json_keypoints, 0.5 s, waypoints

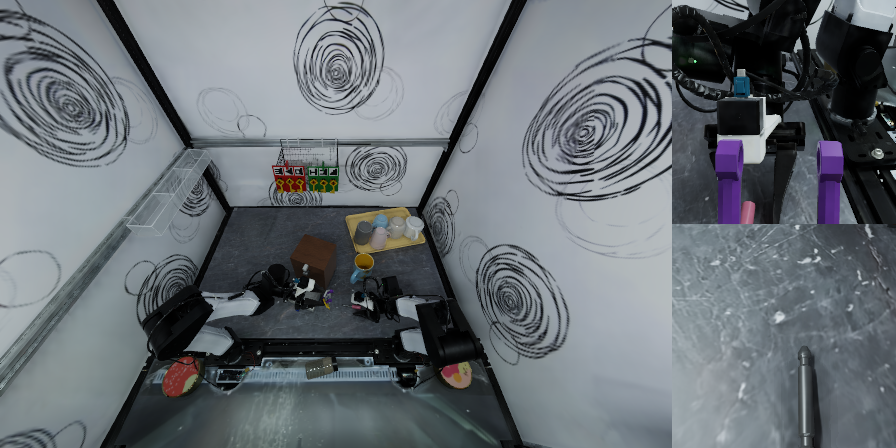R 151 -151 14, 9 79 -60, 99 -15 -5, 39. L 147 -17 161, -16 -98 -14, -99 16 1, 40. Camera -121 -57 892, 64 -1 -77, -1 -100 1
{"right": {"points": [140.3, -246.3, 86.6, 121.9, -147.0, 15.6, 179.7, -155.6, 12.6]}, "left": {"points": [166.0, 99.8, 178.7, 117.3, -12.6, 161.7, 176.2, -22.2, 161.2]}}

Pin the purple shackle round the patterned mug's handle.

{"right": {"points": [146.1, -243.8, 84.9, 131.5, -146.7, 10.1, 189.0, -155.7, 9.9]}, "left": {"points": [165.9, 99.8, 178.4, 122.8, -13.5, 161.3, 170.6, -21.3, 161.0]}}
